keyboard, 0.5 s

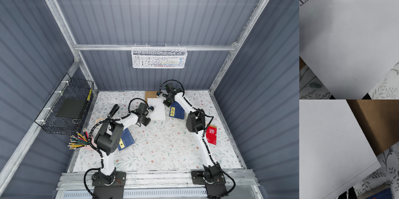R 139 864 655, -20 93 32, 53 -17 83, 0. L -21 871 489, 34 87 36, 73 -1 -68, 28. Camera 913, 0 78 63, 100 0 0

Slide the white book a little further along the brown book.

R> d1
